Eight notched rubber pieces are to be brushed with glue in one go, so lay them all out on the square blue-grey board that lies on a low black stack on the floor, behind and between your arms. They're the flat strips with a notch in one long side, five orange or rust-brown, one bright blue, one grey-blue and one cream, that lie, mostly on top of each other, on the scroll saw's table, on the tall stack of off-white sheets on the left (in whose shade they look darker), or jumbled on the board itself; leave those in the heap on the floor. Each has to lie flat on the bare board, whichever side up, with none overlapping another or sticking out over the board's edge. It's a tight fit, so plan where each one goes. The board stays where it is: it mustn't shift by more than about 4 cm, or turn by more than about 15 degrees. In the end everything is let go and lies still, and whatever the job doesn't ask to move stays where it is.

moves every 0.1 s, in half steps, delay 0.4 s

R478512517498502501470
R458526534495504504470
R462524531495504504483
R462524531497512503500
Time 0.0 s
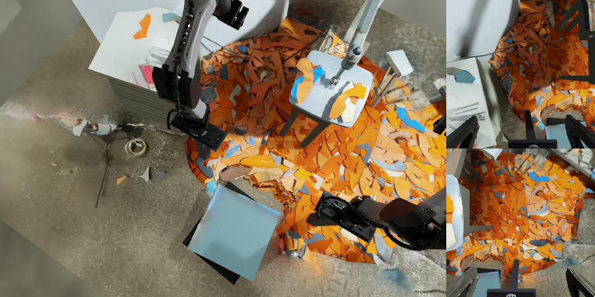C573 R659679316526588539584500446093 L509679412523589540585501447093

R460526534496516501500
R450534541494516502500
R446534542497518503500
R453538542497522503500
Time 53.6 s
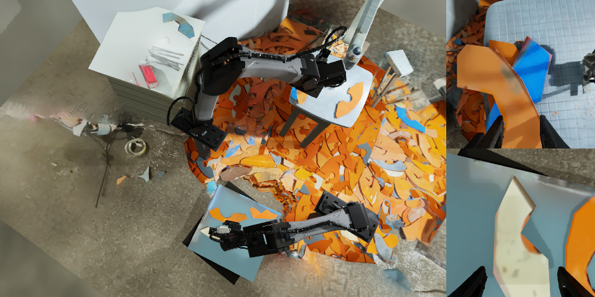C573 R504837250449586511520499598075 L579723379526585546586501450040

R473466494498500507500 L501478497
R472456492498500507500 L502466499
R477444495498500507500 L502448499
R479432494500500506500 L501432502
R486422502498506507500 L489440491505500496490
R495420510497510505500 L474456479507504496490
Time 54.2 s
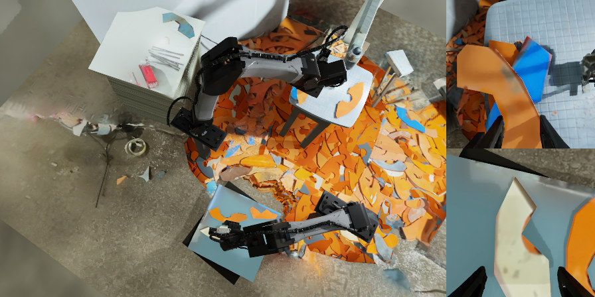C573 R504837250449585511520499598075 L580722379526585546586501449040

R510418520497518505500 L454472462511506496490
R518414524497522505500 L442468451513510494490
R524410530497526505500 L440462450515510487490
R522406535498530507500 L442460456518510484490
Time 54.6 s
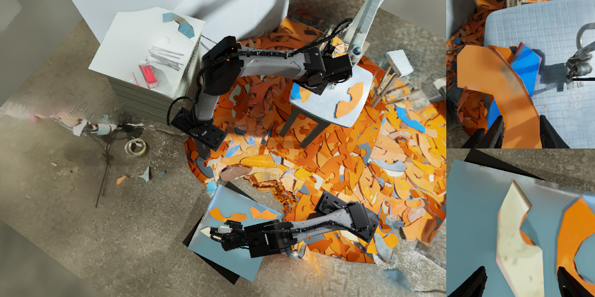C573 R506832250450586511520499598075 L580717378526586543586501448040

R503424529499524509500 L462462479516504484490
R506426532501526508500 L464466480515504483490
R515424535500526506500 L460470475517504480490
R532416540501530504500 L442476464517508482490
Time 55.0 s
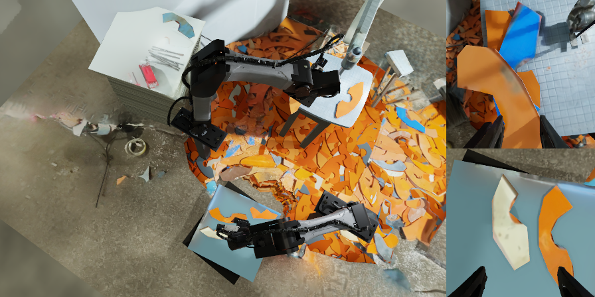C573 R514822253454588513526499597075 L571719367527587542581503441040

R532410542499532504500 L442472456517512480490
R532412542501532504500 L446474461514510479490
R539416544501532502500 L446480463514508479490
R544420547502532499500 L446488461512508479490
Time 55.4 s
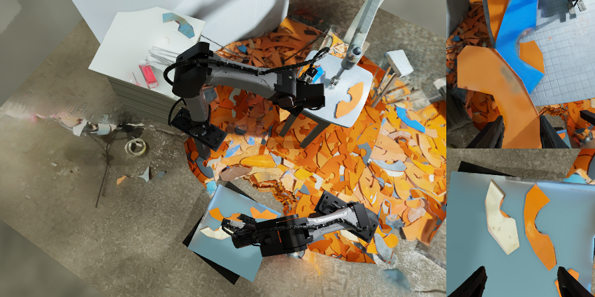C573 R519813257455588517535500594075 L563719360532585542576504435039

R549420547502532499500 L446492461510508480490
R549422547502532499500 L444494463510506480490
R551422549502532499500 L444498463511506482490
R553424548501532497500 L446504463509506482490
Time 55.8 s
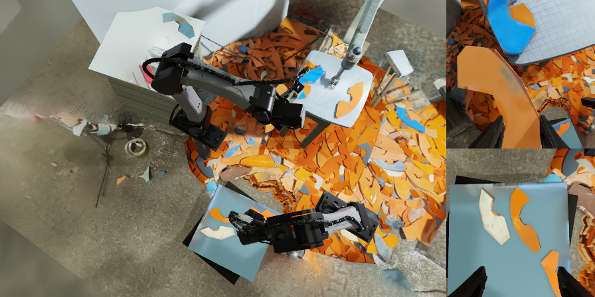C573 R525801261457588521546501589075 L553720349540582540568502427039

R558424549501532497500 L447506466509506482490
R560426550503532497500 L452510467507504483490
R566428550503530495500 L456510466505504482490
R568432550502530493500 L459516465505506482490
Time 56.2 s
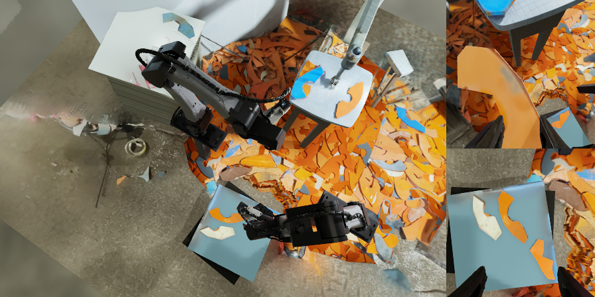C573 R532789267460588525557502582075 L544724338548580536560500420039

R571432551504530492500 L461520464505506484490
R573434550503530491500 L467524462503506484490
R577436551503530489500 L473524460501506485490
R580438552503530489500 L478528457499508484490
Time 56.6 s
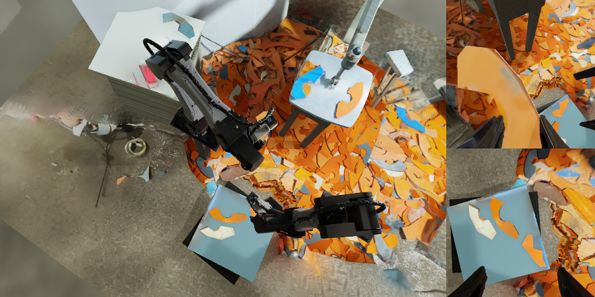C573 R539778273462588529567504574075 L535729328553579531551500414039

R583442551502530487500 L484532450497510484490
R584446547501528485500 L487532447496510482490
R586446546501528485500 L493534444495510485490
R586446546500528485500 L494536441493512485490
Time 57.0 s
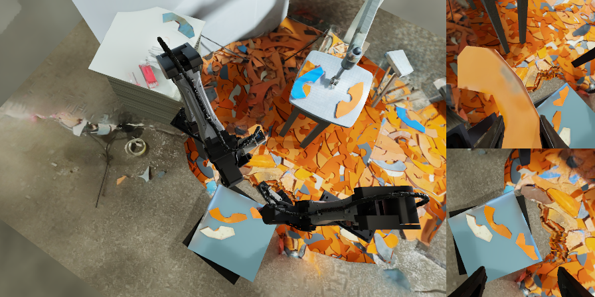C573 R546766279465588532576506565075 L527737319555579528543502410039

R582442545500528487500 L495536439491514486490
R577440545498526488500 L498540435492516488490
R572438542496524489500 L500542433493516490490
R572438542496522489500 L501544430493516490490
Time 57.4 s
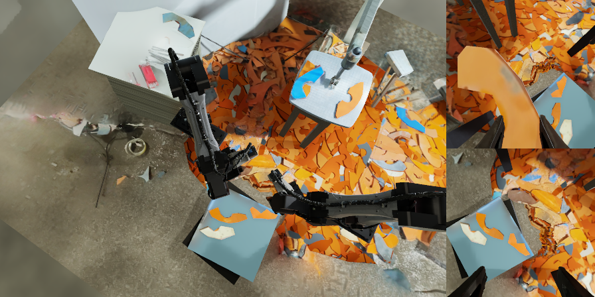C573 R554756287471589536584505554075 L522745310557578524536503407039

R572442540494518489500 L504544425491518492490
R571442538494518489500 L506544418491520492490
R568444535494516489500 L508542413489520493490
R564444536493514490500 L508544412490522495490
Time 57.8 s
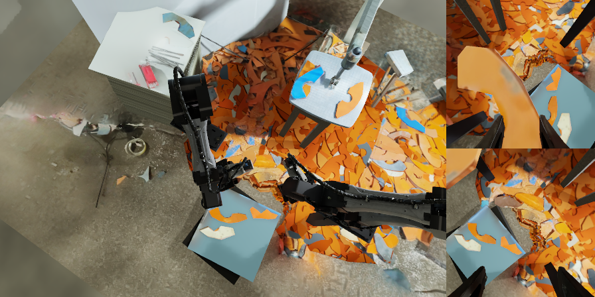C573 R564747295478589540592504540075 L519755302559578519528502404039

R564444536493514492500 L508546413492522496490
R562444537493514492500 L508546413492522496490
R560446536494512494500 L511548415493524498490
R558448538492512496500 L513548414493524498490
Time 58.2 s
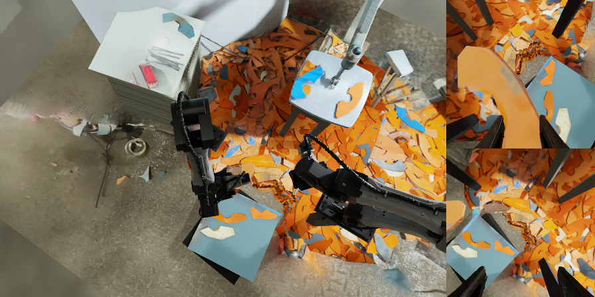C573 R573738304486590541596503527075 L518766293560579514520502402039

R556450539492512496500 L513548416495524497490
R554454539491512497500 L516548417495522497490
R553456540491512497500 L518548419495522497490
R553456542491512497500 L519548421497522497490
